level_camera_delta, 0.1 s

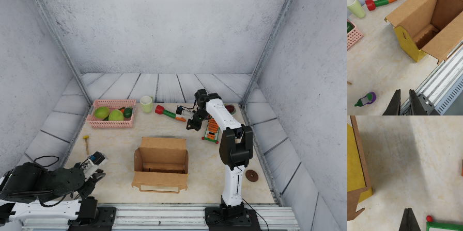R 83 711 539, -44 90 4, 28 9 96, 0. L -267 604 239, 41 73 54, 71 11 -69, 14. Camera 875, 0 75 66, 100 -1 0

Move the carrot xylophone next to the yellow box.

R517492506504515495500 L486503505496507509501
